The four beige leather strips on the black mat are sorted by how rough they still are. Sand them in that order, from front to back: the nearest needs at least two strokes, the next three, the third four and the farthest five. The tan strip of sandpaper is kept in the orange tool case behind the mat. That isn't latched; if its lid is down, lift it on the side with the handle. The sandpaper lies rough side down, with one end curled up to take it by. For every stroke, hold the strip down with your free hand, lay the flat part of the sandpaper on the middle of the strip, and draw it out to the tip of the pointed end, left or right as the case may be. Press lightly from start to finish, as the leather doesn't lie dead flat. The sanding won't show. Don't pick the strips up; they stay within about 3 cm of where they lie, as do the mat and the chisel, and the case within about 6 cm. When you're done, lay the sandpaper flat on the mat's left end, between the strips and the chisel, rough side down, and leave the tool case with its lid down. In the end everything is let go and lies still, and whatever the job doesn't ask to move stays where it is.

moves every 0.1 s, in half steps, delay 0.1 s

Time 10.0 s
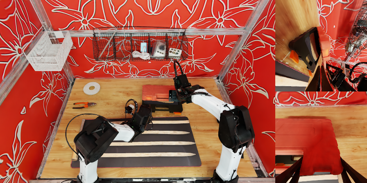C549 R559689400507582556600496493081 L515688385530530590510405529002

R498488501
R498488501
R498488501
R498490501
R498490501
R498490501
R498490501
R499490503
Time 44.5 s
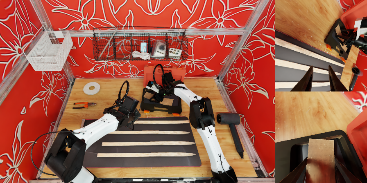C549 R521713418438575522536502593058 L493690367525581554576449541037

R511444479513480499490 L463530407480532529500
R520458468516478499490 L462532406479534530500
R527444467522476501490 L463532403479534530500
R532444464523476502490 L461530404479534530500
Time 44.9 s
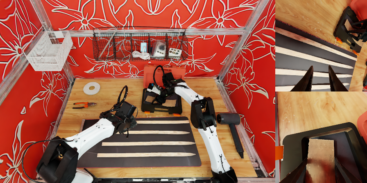C549 R524712409441580513531507595058 L487694355520587545586463534037

R533452466523476502490 L459530403479534530500
R534458467523476502490 L455530405479534530500
R531462471523478502490 L452532405480534532500
R521464485522480505490 L453530409480532532500
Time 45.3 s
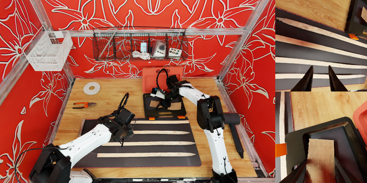C549 R531711399444583508523506597058 L482697343515593534594476523037

R513464499520484506490 L457526416481528530500
R506466510521486508490 L460520433485524526500
R504468514519490507490 L464518442488520522500
R502470515517492508490 L466516448488516519500
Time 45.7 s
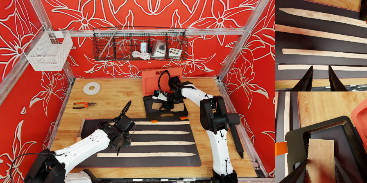C549 R533710395445583507518503598058 L478701332508596526599488512037

R501470516515494509490 L470512455490514518500
R499470517514494508490 L473510460491512515500
R499470517514494508490 L474510466491512515500
R499470517514494508490 L477508470492510514500
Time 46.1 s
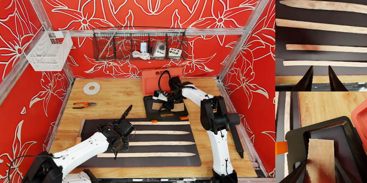C549 R534710395445583507517503599058 L475703327504597523600494507037

R498472515512496509490 L479508470493510511500
R495472515512498509490 L478508469493510511500
R491474515511498510490 L477508470493510511500
R487476517511498510490 L480506475493508511500
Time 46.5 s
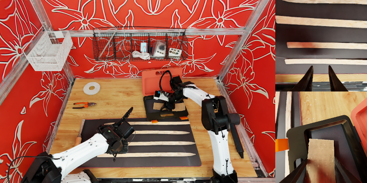C549 R535709395445583507515501599058 L474703325502598521600497504037

R487482517509498506490 L483504480495506510500
R491488515508500505490 L485502483496504509500
R494490513507500503490 L486502485495504508500
R495492510 L484502486495504508500
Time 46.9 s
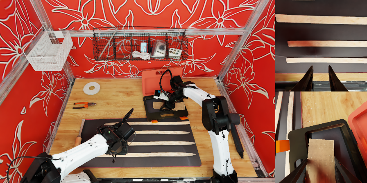C549 R534707396443581509514499599058 L474704324501598520600498503037

R497494507 L485502488497504507500
R499496503 L488502489497502507500
L490502492
L495502496
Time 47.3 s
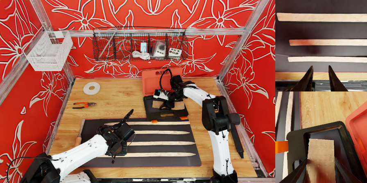C549 R534707397442581510514498599058 L472704322499598519600501502037

hold
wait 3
R500496500
R500490500
R500476500
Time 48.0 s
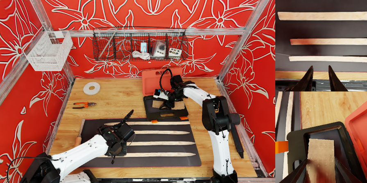C549 R534706397442581511514497599058 L472704322498598519600502501037

R502466499
R500458493
R499456487496502498490
R494466471494506499490
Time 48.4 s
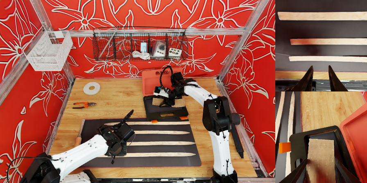C549 R533700398441580513514495599058 L472704322498598519600502501037

R489478455493512497490
R481494436492518498490
R471508426493522497490
R467516428495524496490
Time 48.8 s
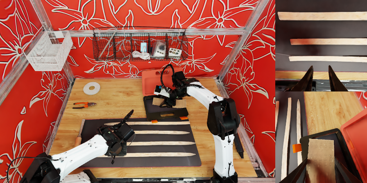C549 R532694391441580514519497598058 L472704322498598519600502501037

R468516437498528497490
R471514445500530496490
R472512447502532496490
R472512447502532496490
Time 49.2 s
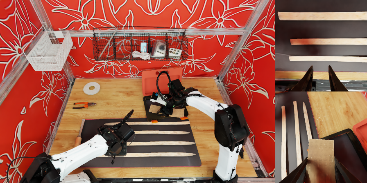C549 R526694377443580517528499596058 L472704322498598519600502501037

R472512447502534496490
R474522450502534496490
R477532455502536496490
R482550459501536497490
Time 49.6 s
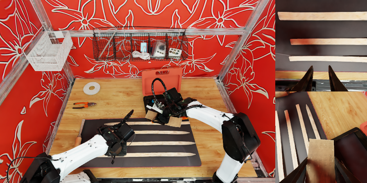C549 R521694365445580524538498593058 L472704322498598519600502501037

R484560467502536496490
R486564473503534498490
R486560478506534499490
R488546489507530500490
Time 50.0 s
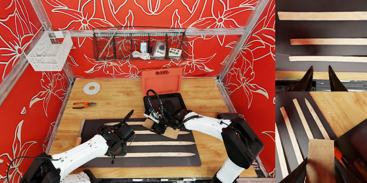C549 R518702356450582528548499587058 L472704322498598519600502501037

R492532498507526500490
R495522510507520500490
R500526512507514500490
R504540510505510497490
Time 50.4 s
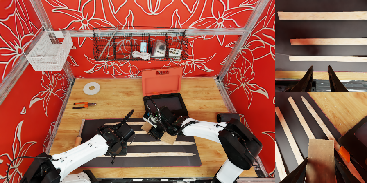C549 R516705354452581534556499583058 L472704322498598519600502501037

R505556504502508496490
R505560504501506494490
R506566501501506494490
R507558500500506493490
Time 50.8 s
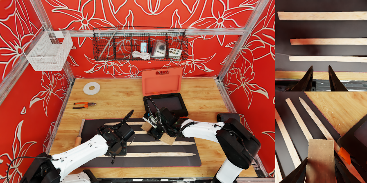C549 R515708354451580536557498582058 L472704322498598519600502501037

R506548501500506493490
R504540502500504493490
R506538501500504493490
R506538499499504494490
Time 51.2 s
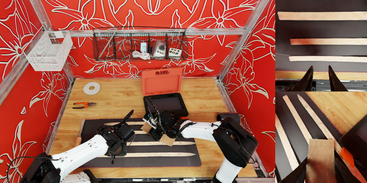C549 R515710355451579536557498582058 L472704322498598519600502501037

R506538499499504494490
R508538497497504492517
R510534496497504492517
R508520497500504496514
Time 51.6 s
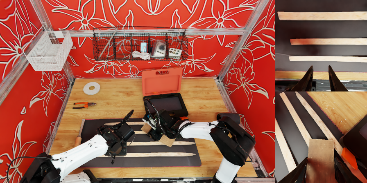C549 R516713355453580536558497581067 L472704322498598519600502501037

R503508501
hold
hold
hold
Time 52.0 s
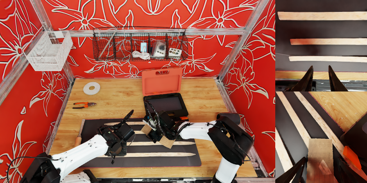C549 R516715355454581537559496580074 L472704322498598519600502501037

hold
R501494497
R501486497
R501470497
R502452499
R498428501
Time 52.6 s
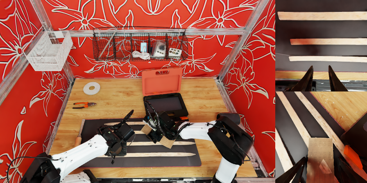C549 R517715354455582536559497580074 L472704322498598519600502501037

R494408506
R501406513505494504500
R512418516501488502500
R532436525499476498510
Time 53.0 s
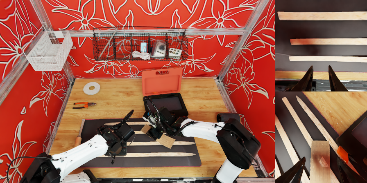C549 R516705355454581537559496581074 L472704322498598519600502501037

R547446537499466498510
R554448542499458498506
R552452538500450500500
R549464533497444499500
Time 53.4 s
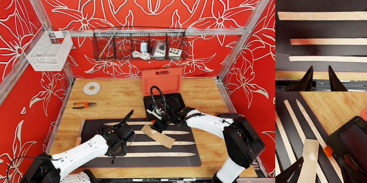C549 R523698364452581533551496586083 L472704322498598519600502501037

R550482528494440499500
R550500523492440498500
R550508520493440500500
R548514517494442501500
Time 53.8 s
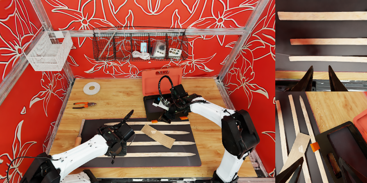C549 R532696374448582522531495595084 L472704322498598519600502501037

R544514510492446503500
R534508502493454504500
R527504498493460504500
R522498493494466506500
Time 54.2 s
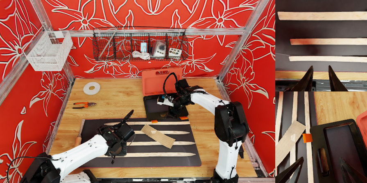C549 R539700381446584510511495599084 L472704322498598519600502501037

R519498493493472507500
R519498493493476507500
R516496492492480505500
R511494488492484505500
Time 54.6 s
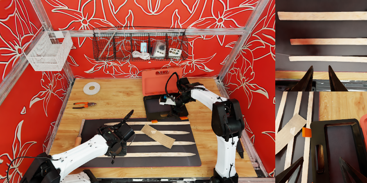C549 R542702383446584504499495600084 L472704322498598519600502501037

R511492488492486505500
R513492490491486508500
R516494495491486508500
R513494490491490508500
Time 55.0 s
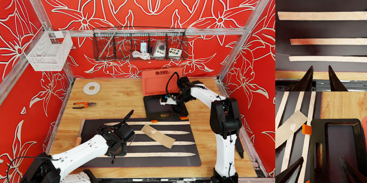C549 R544702384446584501493495600084 L472704322498598519600502501037

R507492484490492506500
R502488480490494506500
R501488483491496508500
R499490484491498508500
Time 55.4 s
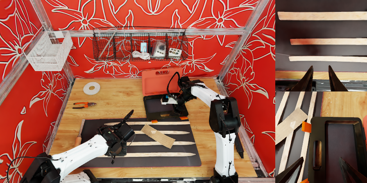C549 R545703385446584499490495599084 L472704322498598519600502501037

R499490484491498508500
R500492486492498505500
R502494492495498503500
R501496494
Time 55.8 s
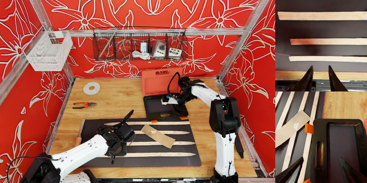C549 R545702383444583496489497599084 L472704322498598519600502501037

hold
hold
hold
hold
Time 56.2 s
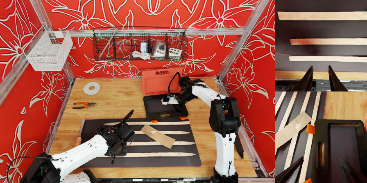C549 R545701383443582495489499599084 L472704322498598519600502501037

hold
R503510501
R504518502
R507538503
R508556502
R507562500
R506554501
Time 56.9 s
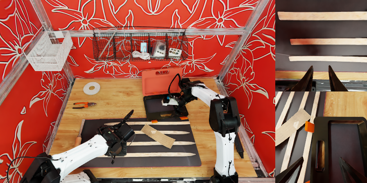C549 R546706383444582494489499599084 L472704322498598519600502501037

R502538503
R500526504
R500518504
R501514502
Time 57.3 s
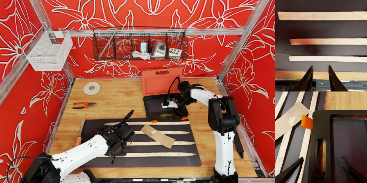C549 R546711383444582495489499599084 L472704322498598519600502501037

R502512499500500500460
R501512497500500500460
R501512497500500500475
R499510503502500499491
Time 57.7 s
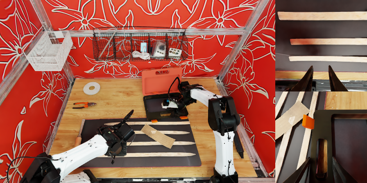C549 R546711383443582494489499599050 L472704322498598519600502501037

R499510503502500499491
R501510502502500499491
R499510503
R501510502
R501510502
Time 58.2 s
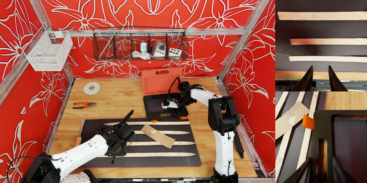C549 R546711383443582494489499599050 L472704322498598519600502501037

R500510500
R498510504501502497490
R497510507
R491510515501506497490
R486510523501510497490
R480508532501514497490
R476508541501516497490
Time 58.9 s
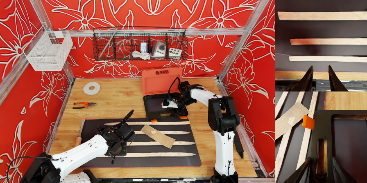C549 R546711383443582495490499599050 L472704322498598519600502501037

R473508543501516497490
R473508543502518496490
R473508540501518494490
R473508540501516494490
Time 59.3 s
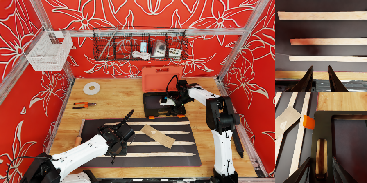C549 R543711388442581498496499600050 L472704322498598519600502501037

R474508542501516494490
R475508539501516494490
R481508533501514494490
R485508528501512494490
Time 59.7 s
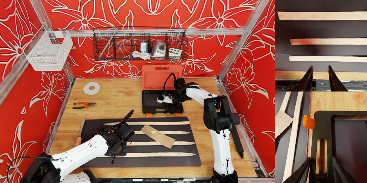C549 R539711392441581501502499600050 L472704322498598519600502501037

R489510521501508494490
R492510517501506494490
R494510513501506494490
R494510513501506494490
